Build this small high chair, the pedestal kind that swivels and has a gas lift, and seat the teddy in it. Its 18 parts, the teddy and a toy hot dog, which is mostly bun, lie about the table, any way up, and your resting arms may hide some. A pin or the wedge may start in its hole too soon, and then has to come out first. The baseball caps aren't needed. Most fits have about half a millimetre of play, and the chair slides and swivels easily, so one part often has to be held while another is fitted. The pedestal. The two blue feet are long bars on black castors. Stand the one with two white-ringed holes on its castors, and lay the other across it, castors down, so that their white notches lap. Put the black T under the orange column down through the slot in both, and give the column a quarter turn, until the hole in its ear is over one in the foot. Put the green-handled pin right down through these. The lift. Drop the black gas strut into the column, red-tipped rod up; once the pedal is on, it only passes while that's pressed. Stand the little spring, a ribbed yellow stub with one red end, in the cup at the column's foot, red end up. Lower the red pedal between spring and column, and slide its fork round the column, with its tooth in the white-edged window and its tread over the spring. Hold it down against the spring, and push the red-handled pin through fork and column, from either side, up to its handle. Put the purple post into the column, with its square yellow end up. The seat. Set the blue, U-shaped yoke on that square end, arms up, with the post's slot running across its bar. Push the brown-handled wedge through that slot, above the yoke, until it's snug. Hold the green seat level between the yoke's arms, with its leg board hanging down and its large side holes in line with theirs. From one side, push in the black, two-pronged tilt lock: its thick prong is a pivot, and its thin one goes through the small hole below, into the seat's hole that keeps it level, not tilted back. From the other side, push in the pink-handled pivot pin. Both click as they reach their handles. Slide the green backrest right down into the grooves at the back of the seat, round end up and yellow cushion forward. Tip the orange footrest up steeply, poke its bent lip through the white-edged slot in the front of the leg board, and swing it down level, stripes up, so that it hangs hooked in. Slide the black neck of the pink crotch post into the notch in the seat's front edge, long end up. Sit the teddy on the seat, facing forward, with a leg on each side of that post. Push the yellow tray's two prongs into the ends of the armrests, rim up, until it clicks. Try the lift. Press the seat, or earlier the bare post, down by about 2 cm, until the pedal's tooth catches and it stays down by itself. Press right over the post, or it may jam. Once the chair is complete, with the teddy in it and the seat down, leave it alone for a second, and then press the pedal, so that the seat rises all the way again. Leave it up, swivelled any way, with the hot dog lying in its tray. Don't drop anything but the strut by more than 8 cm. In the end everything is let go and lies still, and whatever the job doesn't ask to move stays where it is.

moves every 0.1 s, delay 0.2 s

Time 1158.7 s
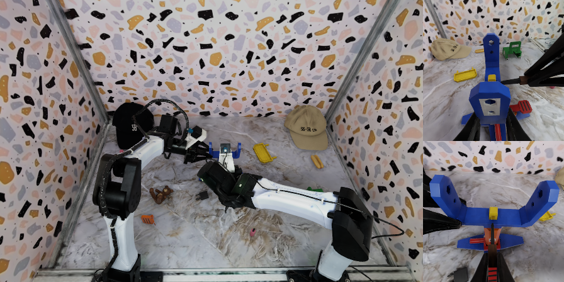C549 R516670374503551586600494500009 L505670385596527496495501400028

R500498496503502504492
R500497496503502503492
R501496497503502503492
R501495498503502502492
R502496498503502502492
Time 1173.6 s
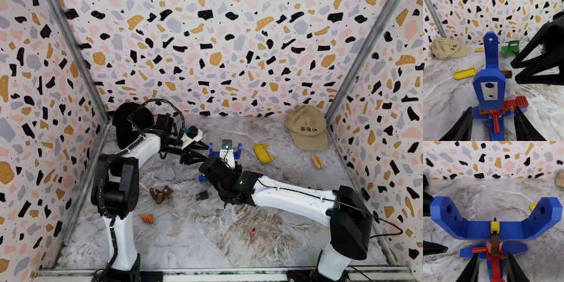C549 R517665376500547588600499500029 L499670385595529496496499400047

R531479494493487497500 L490509481498494514500
R530485494493486496500 L493512480499493514500
R531488490495484496500 L493518481499492515500
R530491487496483495500 L493521485500491514500
R529493486496482495500 L493523485500491514500
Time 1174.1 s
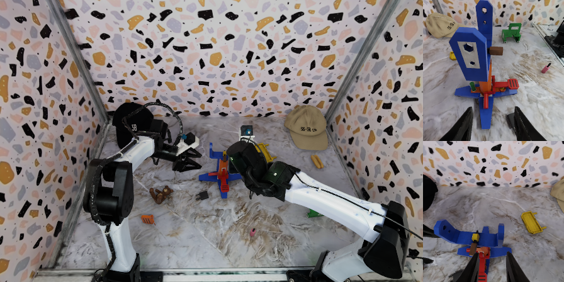C549 R530649376491548587600502510029 L494676378589545500503494400047

R529490486498485497500 L492523485501490514500
R530490485500488498500 L491523487502489513500
R527495484500490498500 L491521488503489512500
R516502488499491498500 L490523489503488512500
R504508492497493498500 L490522491504487511500
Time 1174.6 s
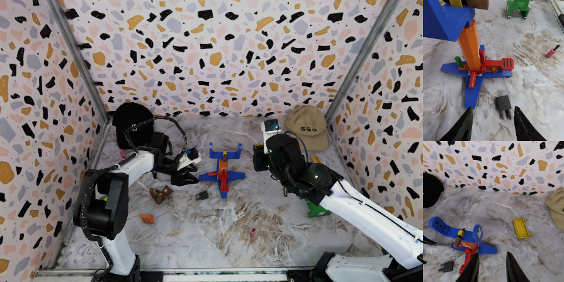C549 R545640372481545588598500521029 L491688369579560507515492401047

R496514495496494497500 L491520492504488510500
R495516496496495498500 L494511498505491507500
R496515496496496498500 L497507501506493505500
R496514497496496498500 L499505501505495503500
R497509498497497499500 L500506497504496502500
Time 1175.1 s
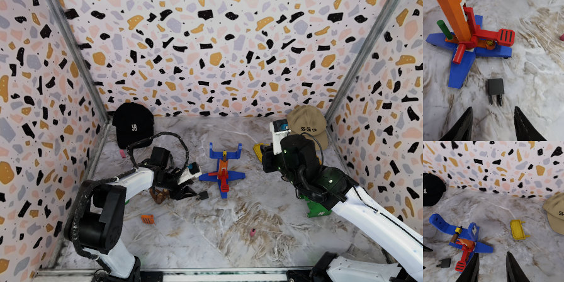C549 R546640370478545587597499525029 L488698364570570515526495404047

R498505498 L500504498504497501500
R500505499 L500502499504497501500
R501503500 L501500499505497500500
R501502500 L502500499504498500500
L502501498504498500500
